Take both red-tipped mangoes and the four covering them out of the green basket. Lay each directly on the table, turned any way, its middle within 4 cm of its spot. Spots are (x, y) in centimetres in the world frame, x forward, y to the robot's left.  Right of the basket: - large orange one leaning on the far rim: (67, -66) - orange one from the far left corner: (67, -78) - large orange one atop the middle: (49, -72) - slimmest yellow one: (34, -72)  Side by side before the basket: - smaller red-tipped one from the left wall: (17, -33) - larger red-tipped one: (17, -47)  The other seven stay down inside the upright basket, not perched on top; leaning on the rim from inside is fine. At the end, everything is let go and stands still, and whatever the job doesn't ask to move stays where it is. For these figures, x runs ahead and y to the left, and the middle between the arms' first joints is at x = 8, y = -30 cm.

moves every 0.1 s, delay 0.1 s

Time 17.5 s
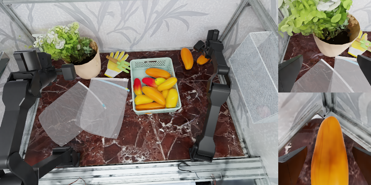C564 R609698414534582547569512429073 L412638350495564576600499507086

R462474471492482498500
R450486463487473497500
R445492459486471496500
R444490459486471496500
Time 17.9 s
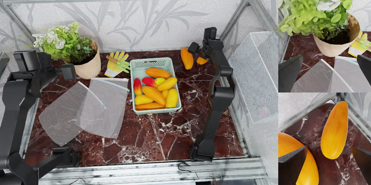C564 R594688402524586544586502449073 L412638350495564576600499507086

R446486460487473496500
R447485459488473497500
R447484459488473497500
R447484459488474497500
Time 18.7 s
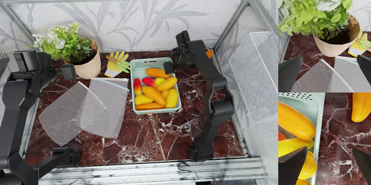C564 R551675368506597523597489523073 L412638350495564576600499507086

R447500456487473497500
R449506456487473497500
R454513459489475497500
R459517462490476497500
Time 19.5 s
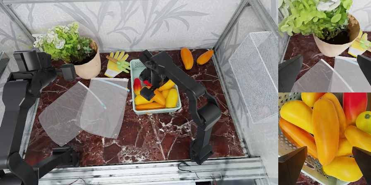C564 R520680340505600499566497575073 L412638350495564576600499507086

hold
hold
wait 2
R498510500502500500500
R497521501504500500500
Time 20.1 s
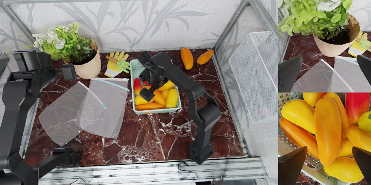C564 R520681340505600500566497575073 L412638350495564576600499507086

R497529501
R500530501
R501524501
R501519501
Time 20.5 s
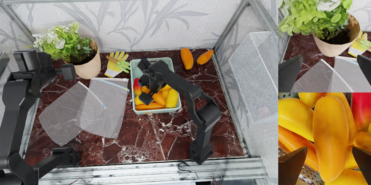C564 R519691340505600503565495575073 L412638350495564576600499507086

R501511501500501500495
R501505500500501500495
R500501501501500500490
R500501500500500500490
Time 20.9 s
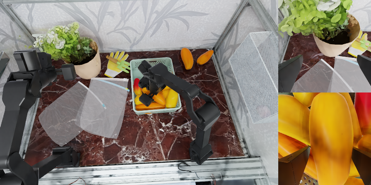C564 R520695340505600503566495575065 L412638350495564576600499507086

R500500500500500500495
R500500500500500500490
R500500500500500500490
R500500499500500500490
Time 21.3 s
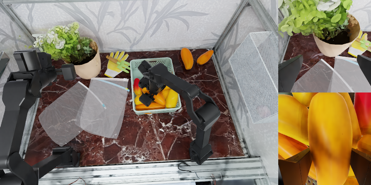C564 R520695340505600503566494575050 L412638350495564576600499507086

R500500500500500500490
R500500500500500500495
R500500500500500500490
R501501500500500499495
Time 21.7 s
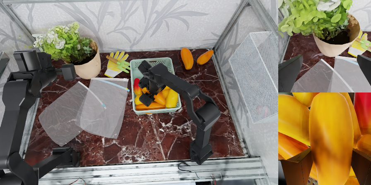C564 R520695340505600503566494575048 L412638350495564576600499507086

R500501500500500500495
R500501500500500500495
R500492500500500500505
R500484499
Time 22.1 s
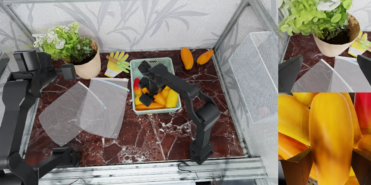C564 R520695340505600503566494575048 L412638350495564576600499507086

R500473500
R501468500
R504461502
R507457502501500501500
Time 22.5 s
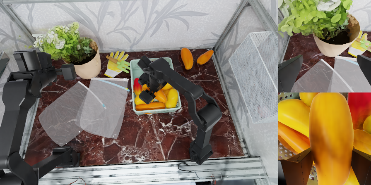C564 R520684340505600503566494575048 L412638350495564576600499507086

R507460502
R506467501501500501500
R503482501
R501494501
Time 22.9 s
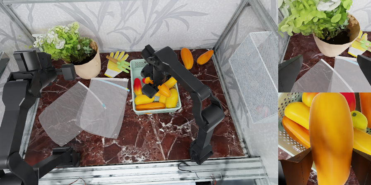C564 R523670341505600504566494575048 L412638350495564576600499507086

hold
hold
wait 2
R509498504502501500500
R518496507502503501500
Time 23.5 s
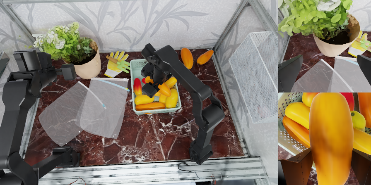C564 R523669341504600504566494575048 L412638350495564576600499507086

R536494514502506502500
R549492520503508503500
R560500522501509502500
R563507521499509502500
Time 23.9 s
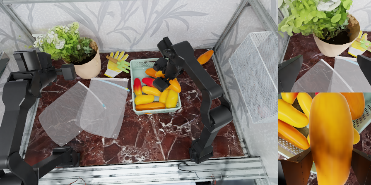C564 R538667348502600507573494568048 L412638350495564576600499507086

R565516521497509501500
R563520520495509501500
R562524520495508501500
R561526519496508501500
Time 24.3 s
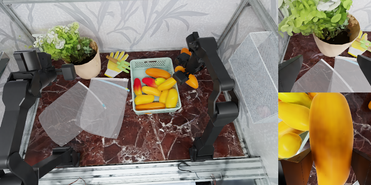C564 R564674357501600502581498559048 L412638350495565576600499507086

R558531519498508501500
R557534518498508501500
R546535514499506501500
R536534511499505501500
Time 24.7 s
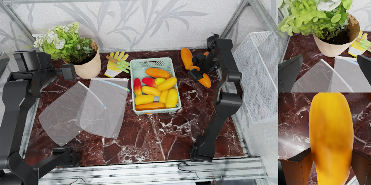C564 R587687365499600499587501550048 L412638350495565576600499507086

R518533507
R508532504
R502525501
R501517500
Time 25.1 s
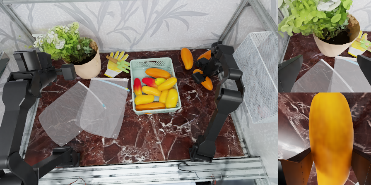C564 R594700367499600498588502547048 L412638350495565576600499507086

R501508500500500499525
R500504500500500500525
R500502499500500500516
hold
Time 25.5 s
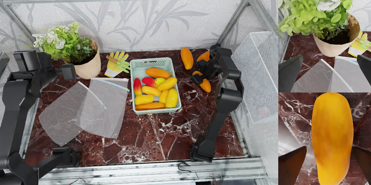C564 R594703367499600498588502547075 L412638350495565576600499507086

hold
hold
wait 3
R500490500
R500481500
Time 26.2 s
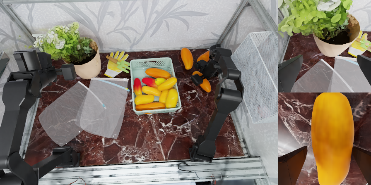C564 R594703367499600498588502547073 L412638350495565576600499507086

R493468501501497501500
R486461500501494502500
R465463500502483504500
R448470501504474506500
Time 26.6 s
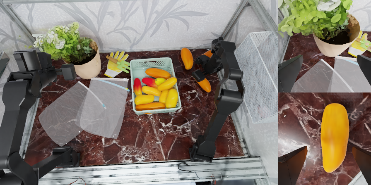C564 R590690367497600499585503553073 L412638350495565576600499507086

R439474499506469508495
R439474498507468508495
R440473496507467508490
R440473496507466508490
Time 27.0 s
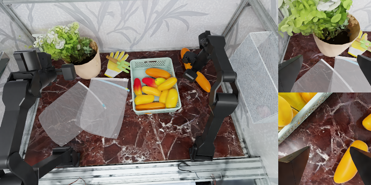C564 R566679366486599503555505583065 L412638350495565576600499507086

R438479496507466509495
R435485497506466509496
R442501499502472507492
R450513501500478505500
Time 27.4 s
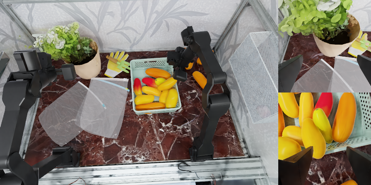C564 R542672365472596502511502599048 L412638350495565576600499507086

R466516501498486503507
R476511502499491501500
R489505501500495500500
R497502500
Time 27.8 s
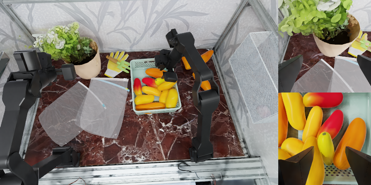C564 R529677365469595494492503600050 L412638350495565576600499507086

hold
hold
hold
hold
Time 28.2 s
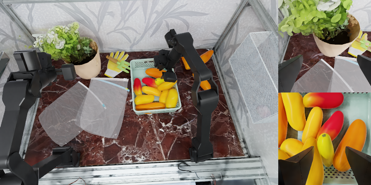C564 R528677365469595494492503600050 L412638350495565576600499507086

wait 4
R499511499495500500500
R498521499491499499500
R496528497490499498500
R494527496492499498500
R494522497495500499500
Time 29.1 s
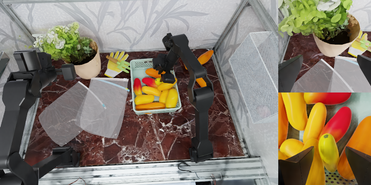C564 R527686364471594484491514599050 L412638350495565576600499507086

R495518497
R497510499500501500495
R499504500501501500495
R500501500500500500490
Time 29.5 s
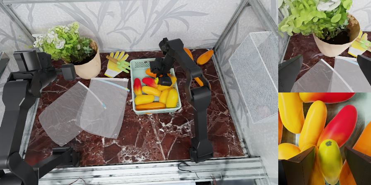C564 R525692363472594482491516598045 L412638350495565576600499507086

R500500500500500500490
R500500500500500500490
R500500500500500500490
R500500500500500500495
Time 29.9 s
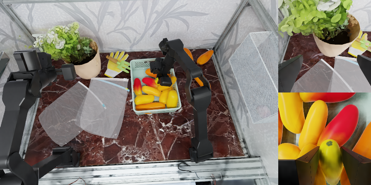C564 R525692363472594482491517598032 L412638350495565576600499507086

R500500500500500500490
R496493500501500500495
R492486500502500501495
R488476500504500502495
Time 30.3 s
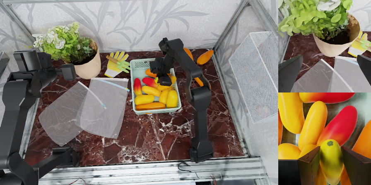C564 R525690363472594483491515598030 L412638350495565576600499507086

R487470499505500502505
R493461498509500502500
R499455498512500503500
R504451497514500504500
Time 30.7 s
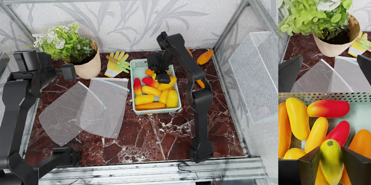C564 R521677362469595491490506599030 L412638350495565576600499507086

R505449498515500504500
R505457498512500503500
R503465498510500502500
R501482499505500501500
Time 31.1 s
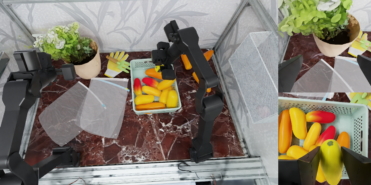C564 R523658362464593509491487599030 L412638350495565576600499507086

R500495499
hold
hold
hold
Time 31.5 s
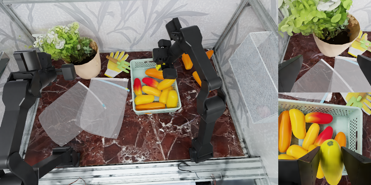C564 R523655362464592511491484598030 L412638350495565576600499507086

hold
R508504496500503498500
R518508493501506495500
R534517486502511490500
R545522480502515487500
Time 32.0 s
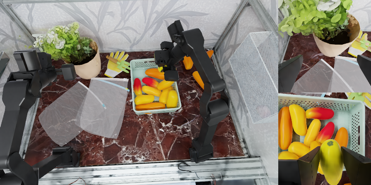C564 R528658359469594514495484599030 L412638350495565576600499507086

R554529477502517485500
R556533476502517485500
R556536476502517486500
R556536476503516486500
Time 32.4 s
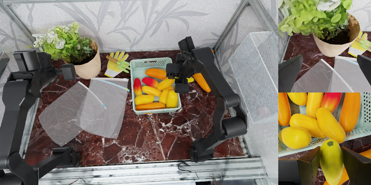C564 R549669351492597522513479597030 L412638350495565576600499507086

R558534475503516486500
R559531474502517485500
R556526474502516486500
R554520474502515486500
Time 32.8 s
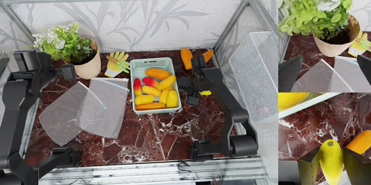C564 R572682341517596524530471591030 L412638350495565576600499507086

R538525482502510491500
R522532490501506495500
R507535496501502498500
R502534499
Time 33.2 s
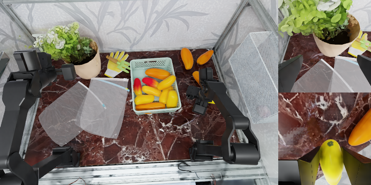C564 R586693335530592524538465586030 L412638350495565576600499507086

R500525501
R500517501
R500509500499500500526
R500504499499500500526
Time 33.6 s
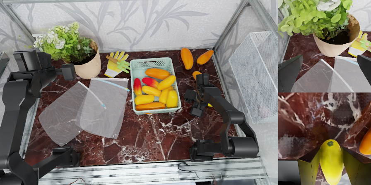C564 R586702335531592524538465586035 L412638350495565576600499507086

R500501500500500500517
hold
hold
hold
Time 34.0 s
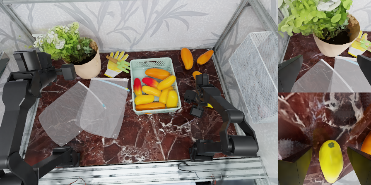C564 R586702334531592524538465586056 L412638350495565576600499507086

hold
R498491499
R497481498
R490467500500500501500
R482459503500501502500
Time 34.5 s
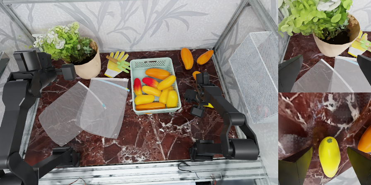C564 R585697334531592524537466586056 L412638350495565576600499507086

R466460516500501506500
R455466526499501509500
R447473532498501510500
R444476532498501509500
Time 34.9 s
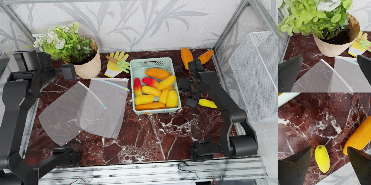C564 R571683341523595522541470586056 L412638350495565576600499507086

R442479531498501509500
R442481530498501509500
R441485530498501509500
R441488530498502509500
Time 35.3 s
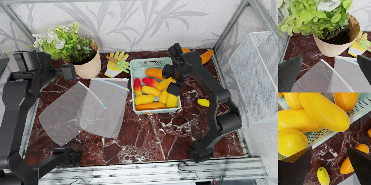C564 R547675353512598518545478586056 L412638350495565576600499507086

R439496529499501509500
R439502528499501509500
R446512525498501507500
R452518521498501506500
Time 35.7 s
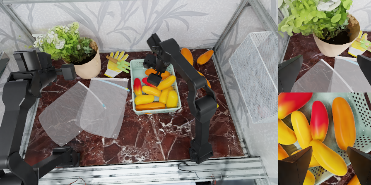C564 R523675364501599516549486586056 L412638350495565576600499507086

R466517515499501504500
R476512510500500503500
R489505505
R496502501
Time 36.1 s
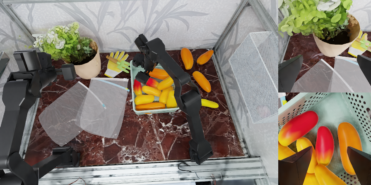C564 R511681369497599514550489586056 L412638350495565576600499507086

hold
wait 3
R500510500498501499500
R500521500496501497500
R501533500494501495500
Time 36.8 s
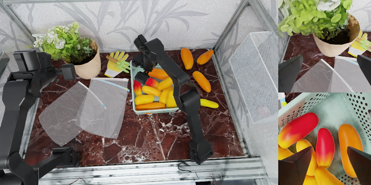C564 R510684369498599513550490586056 L412638350495565576600499507086

R502538501493501494500
R501535501494500496500
R501531501495500497500
R501524501
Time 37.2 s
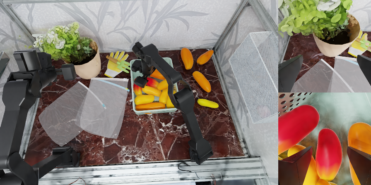C564 R511697369504600504550494586056 L412638350495565576600499507086

R501519501
R500510501500500500495
R500505500500500500495
R500501500500500500490
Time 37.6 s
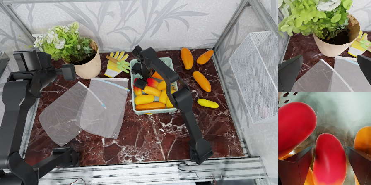C564 R511704370505600503551495586051 L412638350495565576600499507086

R500502499500500500490
R500500500500500500495
R500500500500500500490
R500500501500500500495
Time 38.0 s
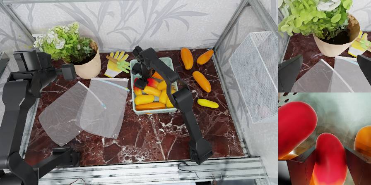C564 R511704370505600503551495586041 L412638350495565576600499507086

R500500500500500500490
R500500500500500500490
R500500500500500500495
R500500500500500500490
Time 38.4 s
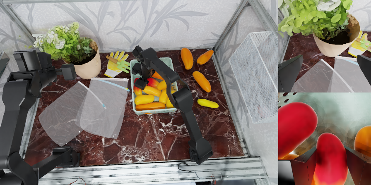C564 R511704370505600503551495586038 L412638350495565576600499507086

R501501499500500500495
R500500499500500500495
R500501500500500500495
R500499501500500500505
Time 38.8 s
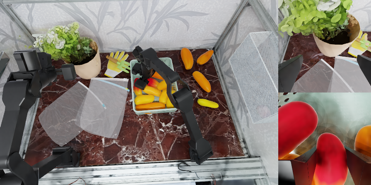C564 R511704369505600503551495586037 L412638350495565576600499507086

hold
hold
hold
R495493506503500502500
